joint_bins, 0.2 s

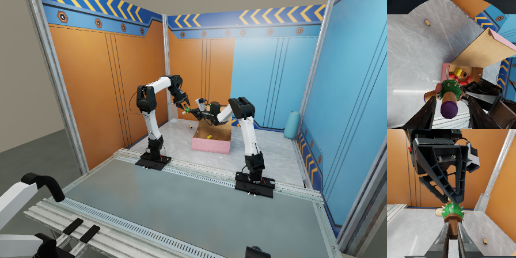R joints 47 116 72 49 -33 -7, 319 173 248, 17 98 7, 97 -18 18, 14. L joints -6 79 88 -68 18 -32, 316 222 278, 47 -36 -81, 22 -84 50, 52. Camera -828 -270 634, 86 33 -39, 36 -93 0

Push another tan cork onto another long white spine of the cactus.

129 128 128 128 128 128 0 132 127 144 110 130 133 142
